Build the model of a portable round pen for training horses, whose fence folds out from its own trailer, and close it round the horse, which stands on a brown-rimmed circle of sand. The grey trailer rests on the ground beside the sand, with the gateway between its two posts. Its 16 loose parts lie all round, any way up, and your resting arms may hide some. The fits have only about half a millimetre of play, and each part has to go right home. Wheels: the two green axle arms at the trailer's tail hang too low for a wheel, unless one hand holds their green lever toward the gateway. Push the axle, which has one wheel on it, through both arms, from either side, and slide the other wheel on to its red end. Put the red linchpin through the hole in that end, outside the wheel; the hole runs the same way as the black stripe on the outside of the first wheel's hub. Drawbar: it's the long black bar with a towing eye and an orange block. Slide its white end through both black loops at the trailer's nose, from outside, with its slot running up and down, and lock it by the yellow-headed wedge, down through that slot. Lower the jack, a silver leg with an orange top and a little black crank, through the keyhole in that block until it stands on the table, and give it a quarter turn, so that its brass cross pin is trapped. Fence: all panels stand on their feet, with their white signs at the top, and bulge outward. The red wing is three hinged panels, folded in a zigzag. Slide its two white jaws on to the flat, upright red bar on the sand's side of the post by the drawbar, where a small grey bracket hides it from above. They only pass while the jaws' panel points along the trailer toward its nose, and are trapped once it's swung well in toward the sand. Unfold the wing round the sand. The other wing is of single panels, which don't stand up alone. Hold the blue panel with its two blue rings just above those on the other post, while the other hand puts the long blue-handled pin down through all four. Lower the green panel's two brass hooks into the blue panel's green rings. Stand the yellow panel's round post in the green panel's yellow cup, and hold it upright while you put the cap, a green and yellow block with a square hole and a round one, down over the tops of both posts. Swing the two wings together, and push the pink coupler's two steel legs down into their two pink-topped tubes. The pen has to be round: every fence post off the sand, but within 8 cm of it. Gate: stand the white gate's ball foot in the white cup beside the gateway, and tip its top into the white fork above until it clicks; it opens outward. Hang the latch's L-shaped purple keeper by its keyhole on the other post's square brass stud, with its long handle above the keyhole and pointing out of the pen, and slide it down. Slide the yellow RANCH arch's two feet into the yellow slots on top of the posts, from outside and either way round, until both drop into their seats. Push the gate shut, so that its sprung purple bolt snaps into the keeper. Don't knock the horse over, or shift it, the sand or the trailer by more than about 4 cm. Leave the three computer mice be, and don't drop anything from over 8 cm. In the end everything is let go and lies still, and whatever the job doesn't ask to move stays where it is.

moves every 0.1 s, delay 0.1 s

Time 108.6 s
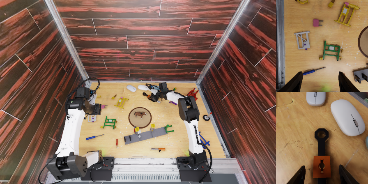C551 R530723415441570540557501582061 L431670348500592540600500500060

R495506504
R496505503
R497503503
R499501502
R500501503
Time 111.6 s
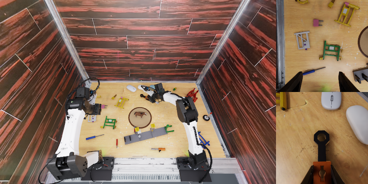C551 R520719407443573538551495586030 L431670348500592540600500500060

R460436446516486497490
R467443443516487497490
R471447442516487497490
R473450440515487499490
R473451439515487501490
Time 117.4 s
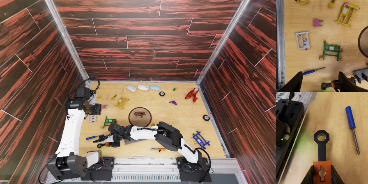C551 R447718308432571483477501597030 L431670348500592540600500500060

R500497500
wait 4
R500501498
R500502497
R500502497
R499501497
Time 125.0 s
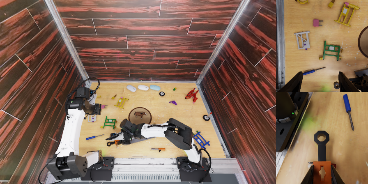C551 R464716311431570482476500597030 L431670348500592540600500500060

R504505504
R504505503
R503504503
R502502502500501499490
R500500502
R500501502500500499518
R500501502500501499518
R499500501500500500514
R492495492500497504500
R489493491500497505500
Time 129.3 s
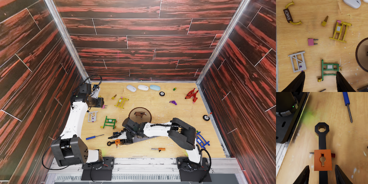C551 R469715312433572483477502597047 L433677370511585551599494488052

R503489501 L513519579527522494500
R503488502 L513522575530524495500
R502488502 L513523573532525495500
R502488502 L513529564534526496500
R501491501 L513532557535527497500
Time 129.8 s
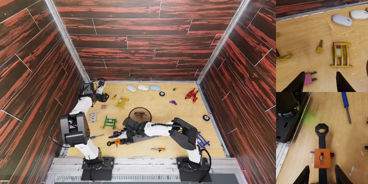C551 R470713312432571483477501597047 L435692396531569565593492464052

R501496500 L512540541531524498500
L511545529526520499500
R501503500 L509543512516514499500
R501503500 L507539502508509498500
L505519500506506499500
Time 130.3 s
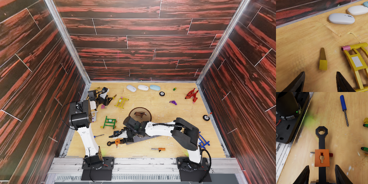C551 R470711312431571483476500597047 L437716407547554570584498445052

L504506500505504499500
L505499500505504499500
L505499499504504499500
L505501497502503499500
L505502496502503498500
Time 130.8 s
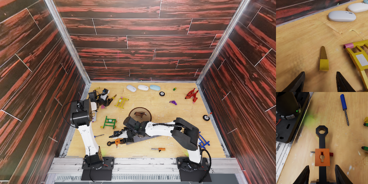C551 R470711312431571483477501597047 L437719408548551571583500444052

L504503496501503498500
L503502498
L501502499
hold
hold
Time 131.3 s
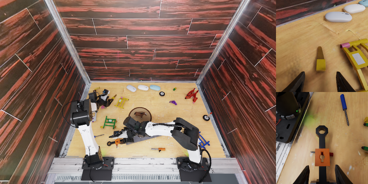C551 R470711312431571483477501597047 L439719407551549570581499441052

hold
L502502502498499501500
L504504504497499502500
L505505506497499503500
L504505507496498504500
L505503509496498504500
L506502510497498504500
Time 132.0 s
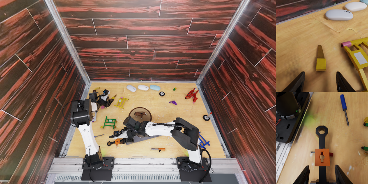C551 R470711312431571483477500597047 L439720408551551570581499442052

L506503512498498503500
L506505512498498503500
L506506512498498502500
L506504512
L505502511
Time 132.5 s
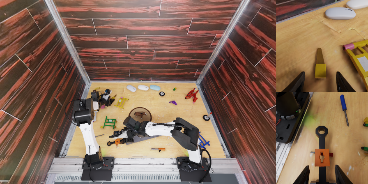C551 R470711312431570483477500597047 L441722411550553569581500441052

L505501511
L505501511
L504500510
L503499508
L502497507
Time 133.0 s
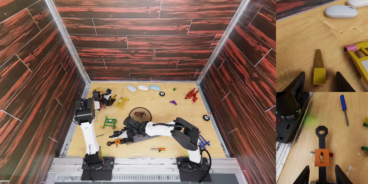C551 R470711312431570483477500597047 L442724412550553568581500441052

L502496507
L502496507
L502496507
L502496506
L500498504
L499499502
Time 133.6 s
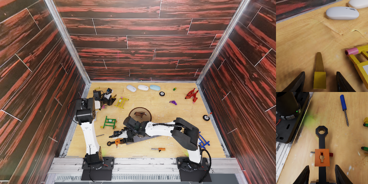C551 R470711312431570483477500597047 L443724414548554569582501442052

hold
hold
hold
hold
L500501499499501500469
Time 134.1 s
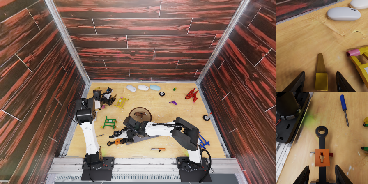C551 R470711312431570483477500597047 L443723414547554570582501443052

L500501499499501500469
L500501499500501500471
L500501499500501500486
L500501498500501500489
L501501498500501500489
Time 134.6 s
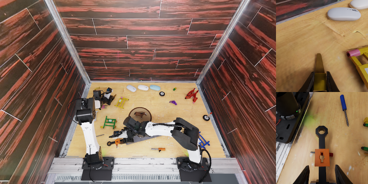C551 R470711312431570483477500597047 L443723414548554570582501443019

L501501499500501500489
L501501499
L501501499
L501501498
L501501499
L501501499
L501501499
hold
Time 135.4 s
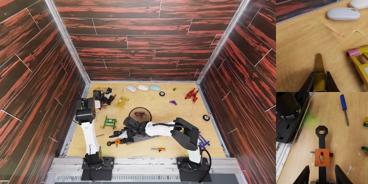C551 R470711312431571483477500597047 L443723414548554569582501443019

hold
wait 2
R503490503497504498490 L504492499499500498490
R506480505493507496490 L508484499499500496490
R511466521487517497494 L524470500502503493490
R514451537482526500500 L539456501505505489490
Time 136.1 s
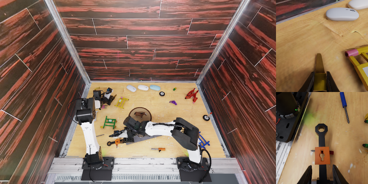C551 R471712313433572483480505598038 L444723414549554569582499442019

R521443551478535503500 L559445499508509486490
R526439558475539506500 L570435497511512483490
R531443558472541508500 L573432493513513482490
R534447556471541508500 L572432489512514481490
R539450552470541510500 L570434483511514481490
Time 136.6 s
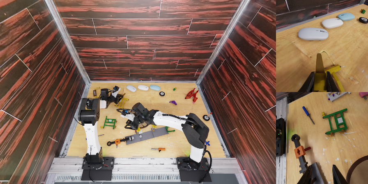C551 R482698336427568498526531592038 L468713411566543561571487431019

R542451550470540512500 L568434479510515481490
R546453547470541515500 L566434472510516481490
R551458545469541516500 L565433468509517481490
R556466540469541517500 L562434461508518482490
R558469539469541519500 L560434457508518482490
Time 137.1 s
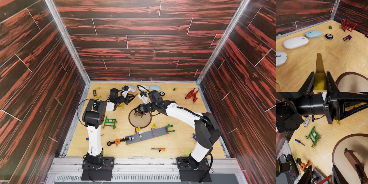C551 R501685360423561519561563548038 L495700400585526545551476417019

R560470534472539521500 L555437453507518483490
R560469532474538522500 L551440451506518484490
R551471523482530518500 L540448457506515487490
R542473517489523515500 L530455463506512490490
R523478506496513510500 L515463478506507492490
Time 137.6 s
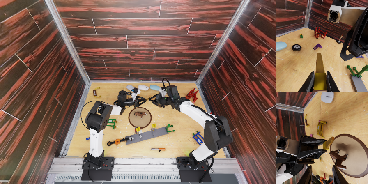C551 R527680375427555539557582490038 L517688381597512523525469408019

R509483500499506506500 L505468489506502494490
R500484497502501504500 L500472496506500495490
R498485496503500503500 L499473497506499496490
R498485496504499503500 L499473498507499496490
R498485497504499502500 L499474498507499496490
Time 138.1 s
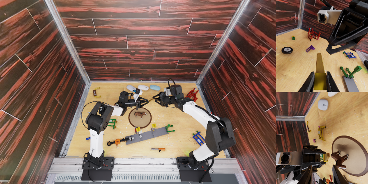C551 R532679377428554543551584481038 L520686378598509518520468407019

R499486497504499502500 L499476499506499497490
R499490498503499501500 L499485500504499498490
R499495499 L500495501
L500503501
L500505501
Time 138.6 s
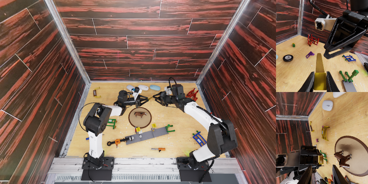C551 R531675376426551545549586484038 L520678377598504518519473405019

L500505501
L500504502
L500503501
L500503501
L500503501
L500503501
L500503501
L500503501
L500503500
L500503500
L500503500
L500503501
L501503500
L500503500
R497502501 L500502500
R495503501499501501500 L500502500
R494504502 L500502500
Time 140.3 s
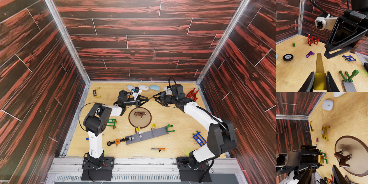C551 R531675376426551544550585485038 L520679377598504519519473406019

R495505504
R496506506
R496506507499503501500
R495507508500503501500
R494507510500503501500
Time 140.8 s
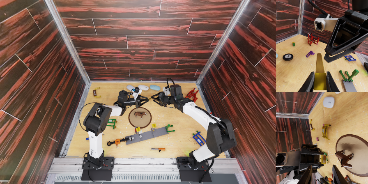C551 R528675375425550543549586485038 L520679377598505519519472406019

R496506509500503501500
R497506509500503500500
R497505510501503500500
R496504510501503500500
R495505510500503500500
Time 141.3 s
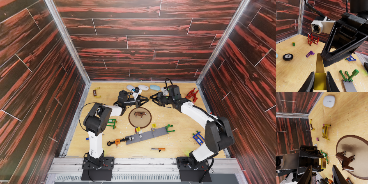C551 R526678377425550542549586485038 L520679377598505519519472406019

R495504510500503500500
R497501510501503500500
R499498510502504501500
R500495510502504501500
R500495509502503501500
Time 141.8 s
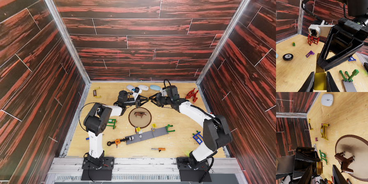C551 R524680377425551542549586484038 L520679377598505519519472406019

R500496508501503501500
R500496508501503500500
R500497507
R500498505
R500500502
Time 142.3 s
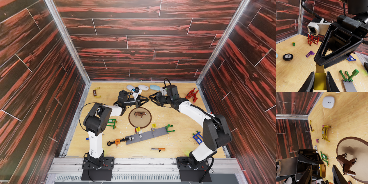C551 R524679379425550544548586484038 L520679377598505519519472406019

R500501501
hold
hold
R500499500500500500470
R500499500501500500470
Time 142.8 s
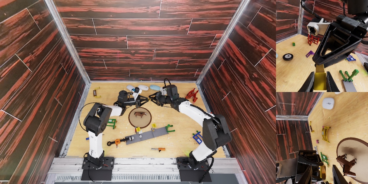C551 R524679379426550544548586483030 L520679377598505519519472406019

R500499500501500500478
R500499499501499501494
hold
hold
hold
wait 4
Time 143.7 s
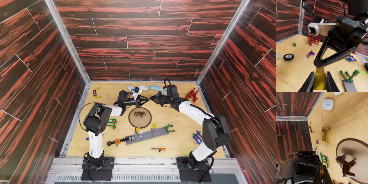C551 R525679379426551545549586483005 L520679377598505519520473406019

hold
R499499499
R499498499
R499498499
R499499499
R499499499
R500499499
hold
hold
R499499498
R499499498
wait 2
L501500500500500500520
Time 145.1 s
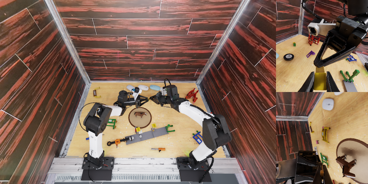C551 R525680380426550545548586483005 L520679377598505519520473406019

L501500500500500500520
L500500500500500500515
R503502502499503498496
R504503502499503497496
R504503502499503497496
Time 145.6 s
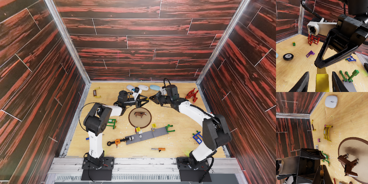C551 R523678379423548543547587486005 L520679377598505519520472406037

R504503502499503498496 L495500500
R504503502499503498496 L489500500
R502502501 L484499499
L483497498
L482493500503499499500
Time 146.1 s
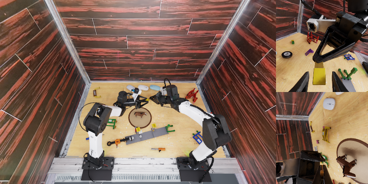C551 R524679379426550545548586484005 L518681376598506518519470407037

L485489499504499499500
L487485498506499499500
L487483498506500498500
L486480498507500498500
L487480499507499498500
